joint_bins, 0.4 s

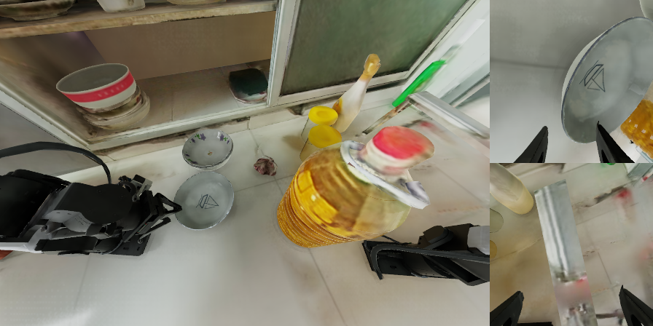R joints -41 90 111 -88 -16 -36, 271 -573 324, 48 -4 -88, -3 -100 3, 92. L joints -80 42 25 -45 -12 -113, 64 222 80, 28 -42 -86, 52 -69 50, 45. Camera -20 6 459, 56 6 -82, 6 -100 -3

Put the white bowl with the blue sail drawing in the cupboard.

128 128 128 128 128 128 255 132 138 122 144 129 132 127
